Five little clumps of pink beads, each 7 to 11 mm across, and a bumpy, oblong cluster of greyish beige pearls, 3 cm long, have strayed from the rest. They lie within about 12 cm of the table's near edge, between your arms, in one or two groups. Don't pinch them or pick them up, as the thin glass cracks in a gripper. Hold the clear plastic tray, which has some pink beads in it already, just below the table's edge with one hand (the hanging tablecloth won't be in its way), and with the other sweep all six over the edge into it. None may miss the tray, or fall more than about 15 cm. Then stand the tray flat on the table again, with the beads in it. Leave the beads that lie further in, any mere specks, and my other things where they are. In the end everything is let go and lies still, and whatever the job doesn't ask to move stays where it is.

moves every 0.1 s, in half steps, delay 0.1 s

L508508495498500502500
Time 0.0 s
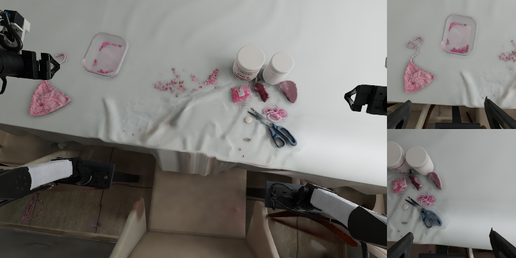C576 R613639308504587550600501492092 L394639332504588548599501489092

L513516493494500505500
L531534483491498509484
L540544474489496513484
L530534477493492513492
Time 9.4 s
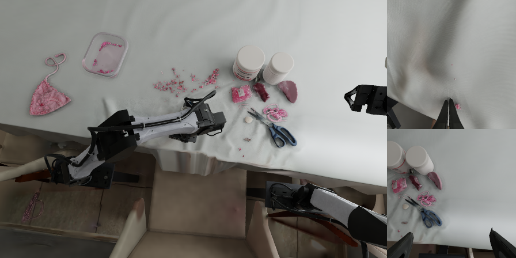C576 R613639308504587550600501492092 L483713299460592506590540485000

L531478491495498494500
L497466494
L470454501
L440456506
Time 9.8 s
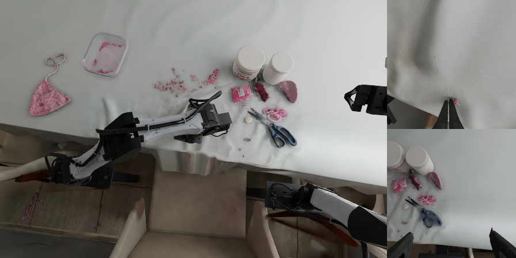C576 R613639308504587550600501492092 L485712297460592503591540485000

L431454511503500490500
L423456515503500490500
L415462518503502492500
L413470518503502494500
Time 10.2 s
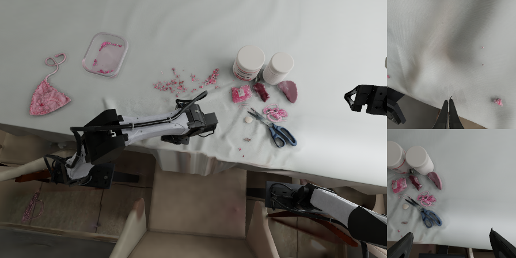C576 R613639308504587550600501492092 L473710296461592502591539486000

L411472519504504496500
L442472520504504496500
L442474522504506496500
L434478520506506495500
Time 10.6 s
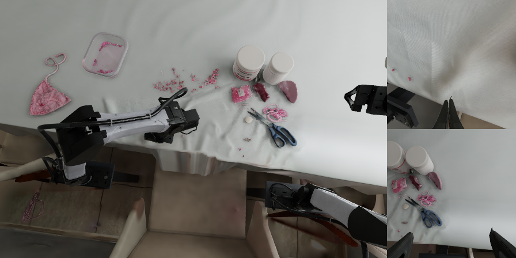C576 R613639308504587550600501492092 L460709296461592501591538486000

L416476520506506495500
L442474522506504495500
L442478522506506495500
L439484518506506497500
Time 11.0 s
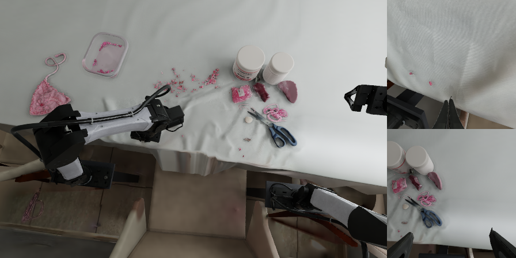C576 R613639308504587550600501492092 L449708297462593501592538486000

L429484517506506497500
L448482519506506495500
L462492518506506497500
L469500517506506497500
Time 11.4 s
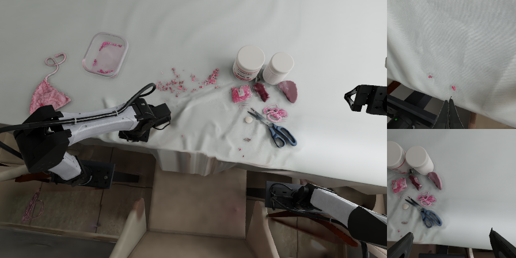C576 R613639308504587550600501492092 L439708297462593500592538486000

L473502515506504497500
L483500516506504497500
L494500517506504497500
L495502515506504497500
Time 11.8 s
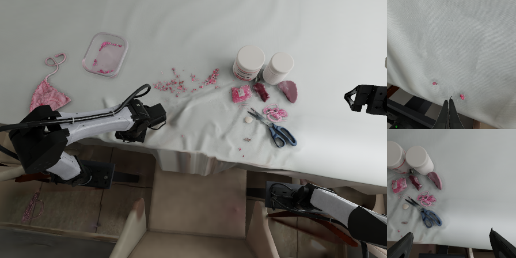C576 R613639308504587550600501492092 L436711297462593501592537485000

L493504513
L493502513
L493502513
L493506513
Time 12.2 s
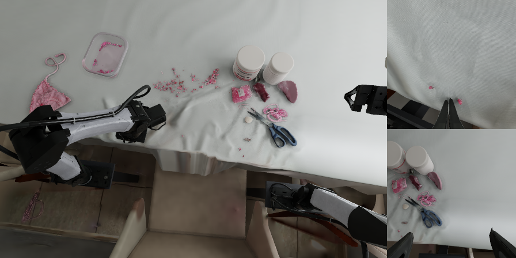C576 R613639308504587550600501492092 L436713298464593502592536485000

L491506513
L491506511
L491506511
L491506511
L491506511
L491506511
L491506511
L491506511
L491504513
L491504515
L493504515
L496504516
L506504516
L515506513
L533506511
L551506507
L571506505
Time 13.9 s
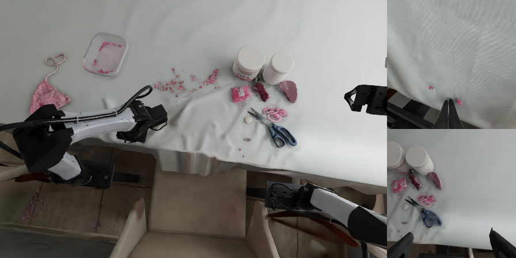C576 R613639308504587550600501492092 L437713298460592502590540484000

L589506504503498492500
L592506497501496490500
L594506491499496488500
L591506487497496488500
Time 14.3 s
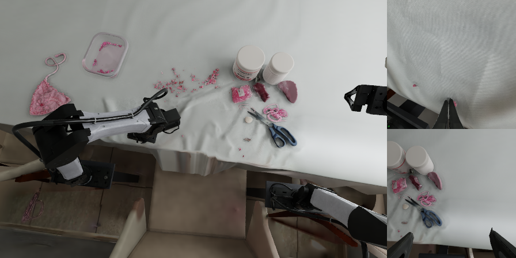C576 R613639308504587550600501492092 L446713299458591507589542484000

L591506485495496488500
L589506483495494490500
L587508482495494490500
L587508482495494492500
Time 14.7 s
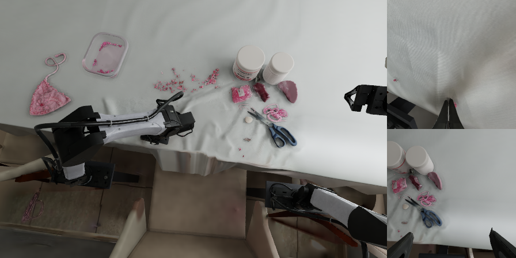C576 R613639308504587550600501492092 L458713297459591507590541484000

L585508482495496492500
L585508482495496492500
L585508484495496492500
L577508485495496492500
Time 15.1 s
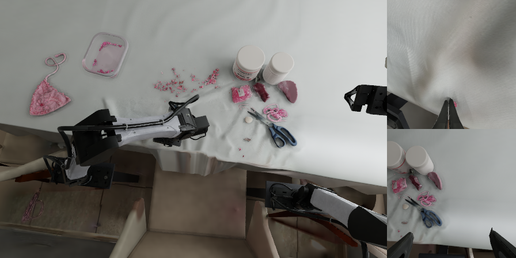C576 R613639308504587550600501492092 L469713296460591507590541485000

L569508485495496492500
L557500487495496492500
L545492488495496494500
L522474494495496494500
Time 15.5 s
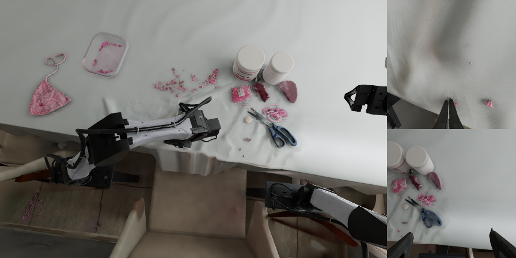C576 R613639308504587550600501492092 L478713294461592507591539485000

L500456498
L467456509
L446456519501500494500
L440458522501500492500
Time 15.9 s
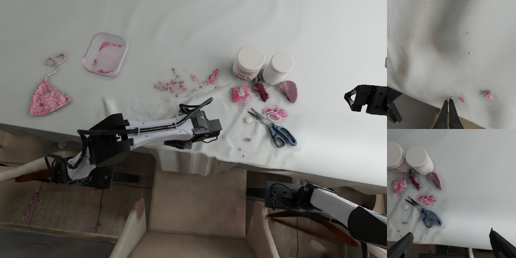C576 R613639308504587550600501492092 L476711292460591503590541485000

L435462530503502492500
L427470533503502492500
L417474532503504494500
L415472534504504496500
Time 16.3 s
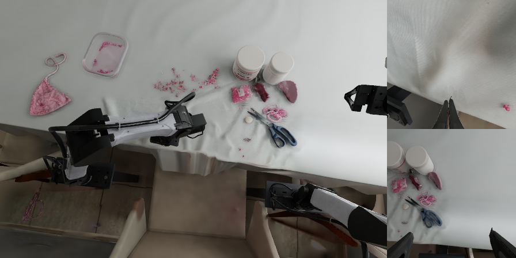C576 R613639308504587550600501492092 L464710294461592501591539487000

L417474534504506496500
L417476534506508495500
L415478534506508495500
L415478534506508497500
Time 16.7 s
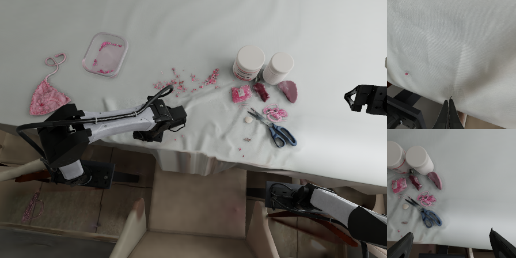C576 R613639308504587550600501492092 L450709297462593500592538487000

L415480534506508497500
L415482534506508497500
L421484532506508497500
L433484531506508497500
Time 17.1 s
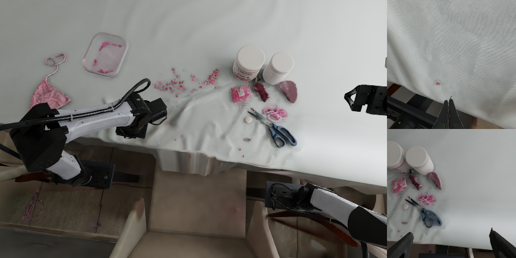C576 R613639308504587550600501492092 L436708300463593500592537488000

L450486525504510500500
L462496522504510500500
L472504519506508499500
L475502516506506499500
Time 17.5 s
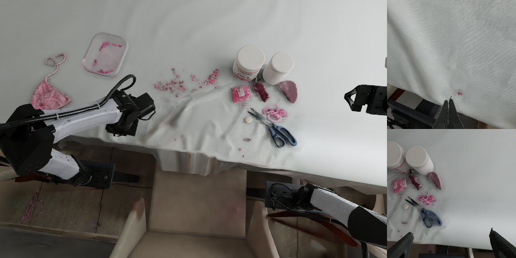C576 R613639308504587550600501492092 L428709302463593500592537486000

L483500514506506499500
L489500515506504499500
L493502513506504499500
L493504513506502499500
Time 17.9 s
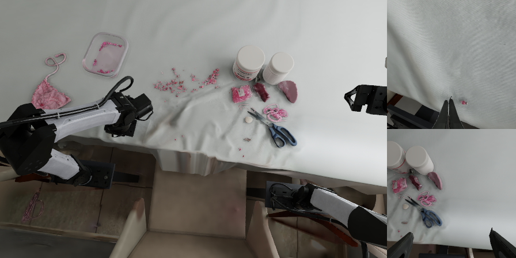C576 R613639308504587550600501492092 L427712303463593501592536485000

L491502511
L491502511
L491506511
L491506511
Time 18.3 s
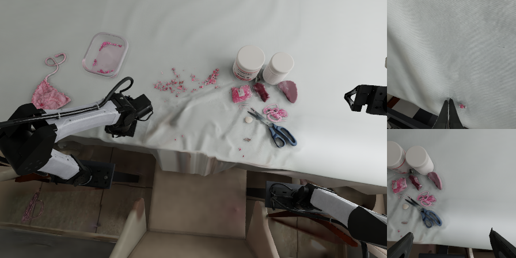C576 R613639308504587550600501492092 L427713303464593502592536485000

L491506511
L491506511
L491506511
L491506511
L491506511
L491506511
L491506511
L493506509
L497506508
L505506506
L514506503
L528506499
L544508498
L564506496
L584506492497496490500
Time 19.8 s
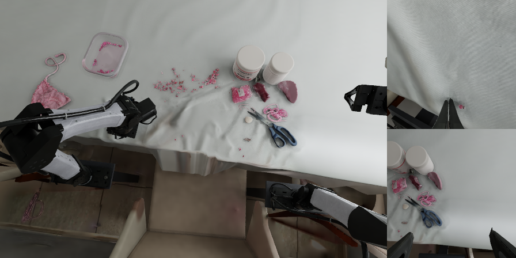C576 R613639308504587550600501492092 L428713303458591506589542484000

L595506489497496486500
L595506485495494486500
L595506483495494486500
L593506483493494487500
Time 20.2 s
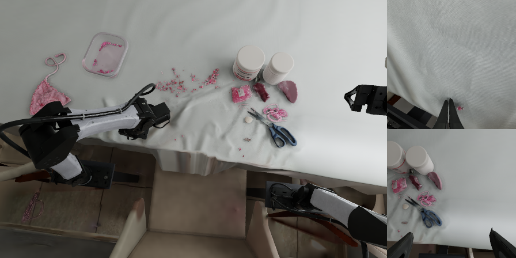C576 R613639308504587550600501492092 L438713302458590508589543484000

L593506481493494489500
L591508481493494489500
L590508479493494489500
L590508479493494489500
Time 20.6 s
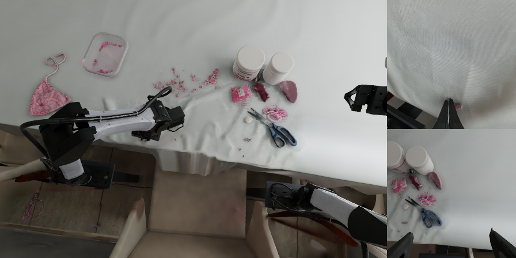C576 R613639308504587550600501492092 L450713301458591508589542484000

L590508479493494491500
L590508479493494491500
L586508480495494490500
L585508482495494490500
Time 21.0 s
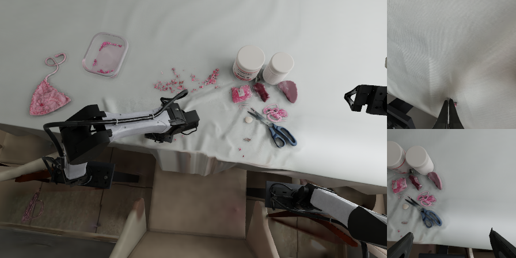C576 R613639308504587550600501492092 L462713299459591507590542484000

L577508483495496492500
L569508483493496493500
L553496487495496492500
L541482488495496494500
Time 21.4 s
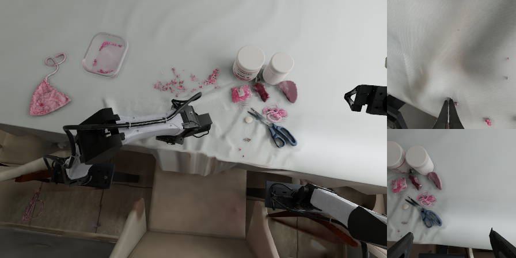C576 R613639308504587550600501492092 L471713298460591507590540485000

L520458498495496494500
L501436508498498496500
L479422530501502492514
L468410547503508486506
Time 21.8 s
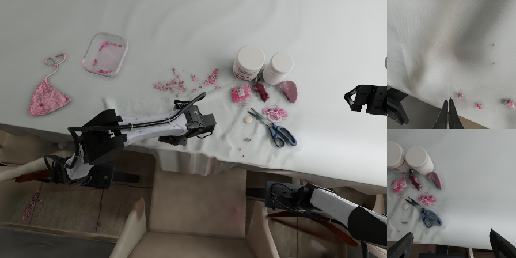C576 R613639308504587550600501492092 L473710295459591503590541484002

L452410563504518482500
L434426567506530483500
L445452552507532489505
L443462552507540491507
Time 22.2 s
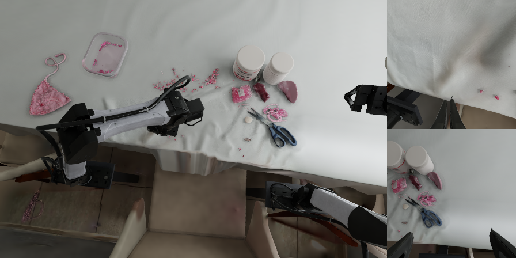C576 R613639308504587550600501492092 L465700302467594505592534480003

L439464556509544489506
L443462552507540489500
L439456554509542489505
L437460556509546489505
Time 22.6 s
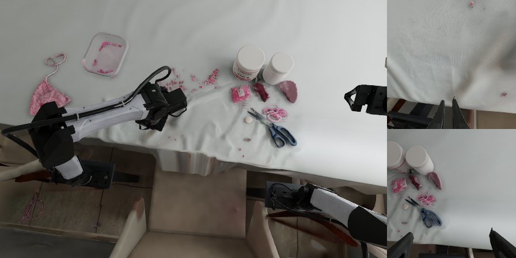C576 R613639308504587550600501492092 L457698309475596512590528465009

L442466548507540493500
L438464550509544491500
L437466552509548489500
L442468544507542493500
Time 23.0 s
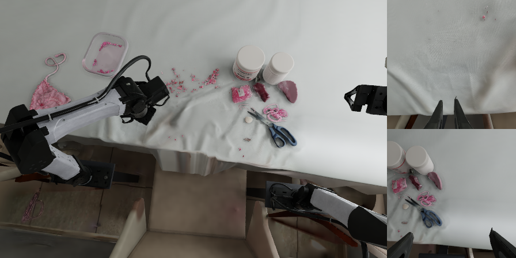C576 R613639308504587550600501492092 L448696316484597518584523451013

L444466542507546491509
L442470544505550489509
L447470537505544489500
L449468537505546489500
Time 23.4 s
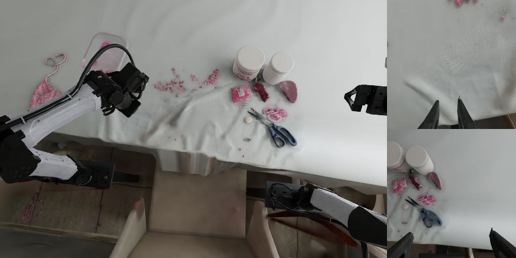C576 R613639308504587550600501492092 L438693324493597522576520438021

L447470539507552487500
L453474535505544487500
L453470533507548487508
L453470537509554485508
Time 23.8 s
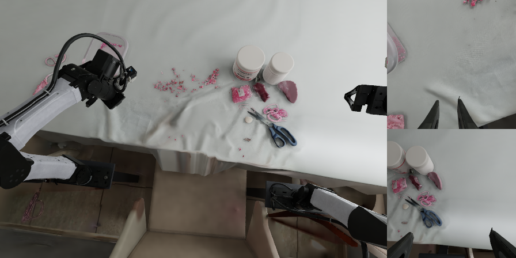C576 R613639308504587550600501492092 L429691331502597524566516427023

L459470534509546485500
L461468536511550485505
L460462542512554483505
L464460542513548485500
